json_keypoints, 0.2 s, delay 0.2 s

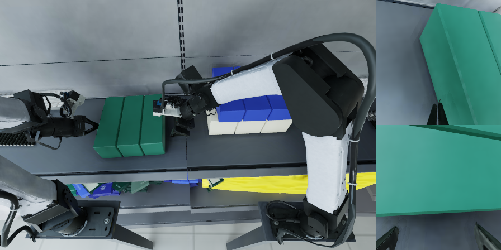R 323 67 34, 13 59 -80, 98 6 21, 91. L 302 340 41, 53 -49 -69, -23 -87 44, 0. Camera -83 2 571, 59 1 -80, 1 -100 -1
{"right": {"points": [307.2, -3.6, 130.0, 269.1, 63.7, 22.8, 377.3, 70.7, 46.1]}, "left": {"points": [238.1, 398.9, 123.8, 299.3, 331.1, 45.2, 303.8, 348.4, 36.3]}}

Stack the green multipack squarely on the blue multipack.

{"right": {"points": [310.2, 3.2, 137.1, 273.1, 71.2, 29.7, 381.6, 79.0, 55.4]}, "left": {"points": [235.8, 394.8, 120.2, 295.5, 326.2, 41.3, 299.8, 343.4, 32.1]}}
